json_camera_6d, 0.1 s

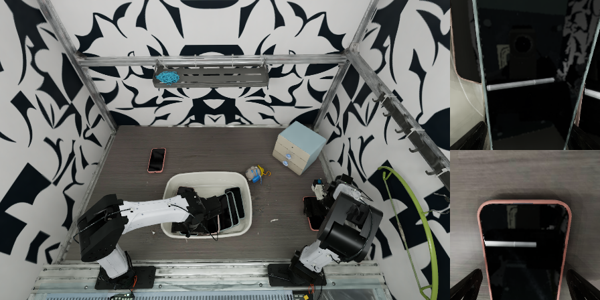R 386 264 905, -5 51 86, 100 2 5, 90. L -143 301 836, -23 49 84, 97 13 19, 84. Camera 885, 0 -63 -78
{"right": {"position": [0.386, 0.264, 0.905], "rotation": [-0.011, -0.861, 0.509, 0.999, 0.017, 0.049], "gripper": 0.090}, "left": {"position": [-0.143, 0.301, 0.836], "rotation": [0.015, -0.864, 0.504, 0.974, 0.127, 0.190], "gripper": 0.084}}

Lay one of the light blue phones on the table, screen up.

{"right": {"position": [0.384, 0.270, 0.906], "rotation": [-0.011, -0.847, 0.531, 0.998, 0.027, 0.064], "gripper": 0.091}, "left": {"position": [-0.139, 0.304, 0.842], "rotation": [0.022, -0.860, 0.511, 0.975, 0.130, 0.177], "gripper": 0.076}}
